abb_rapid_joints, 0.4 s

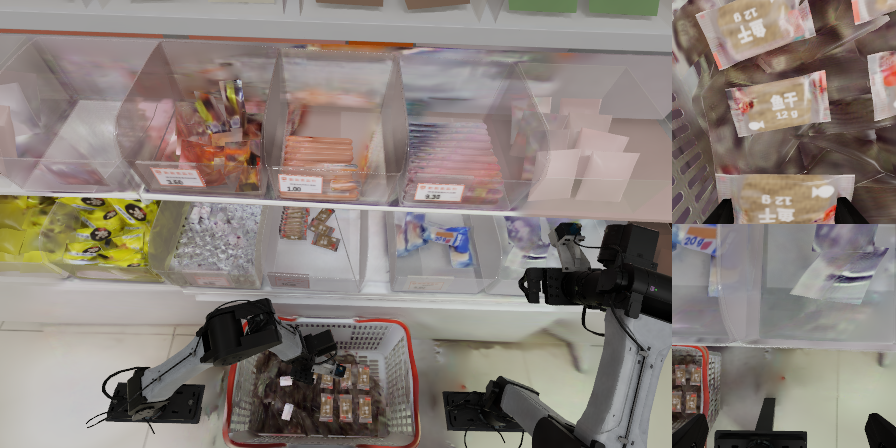R joints -20 64 90 -90 -9 -20, 200 -445 183, 45 0 -89, 2 -100 1, 95. L joints -69 143 66 -5 5 36, 124 42 -303, -2 -16 -99, -97 26 -2, 60. Camera -104 -8 838, 55 -1 -83, 2 -100 2
T_ROB_R: MoveAbsJ [-20.5,64.1,89.7,-90.4,-9.0,-19.7], vmax, fine, tool0;
T_ROB_R: g_MoveTo 94.6;
T_ROB_L: MoveAbsJ [-68.8,142.7,65.8,-5.0,4.8,35.8], vmax, fine, tool0;
T_ROB_L: g_MoveTo 59.8;

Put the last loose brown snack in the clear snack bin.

T_ROB_L: MoveAbsJ [-70.3,136.3,63.6,-11.3,0.3,32.0], vmax, fine, tool0;
T_ROB_L: g_MoveTo 53.2;
